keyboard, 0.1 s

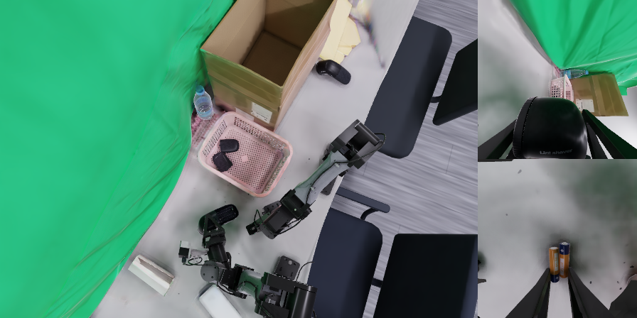R 104 1181 102, -27 95 -12, -42 0 91, 27. L -104 1097 95, -32 22 92, 14 -95 28, 76. Camera 1200, 0 96 27, 100 0 0

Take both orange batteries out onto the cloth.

R> d1 x7 L> x41
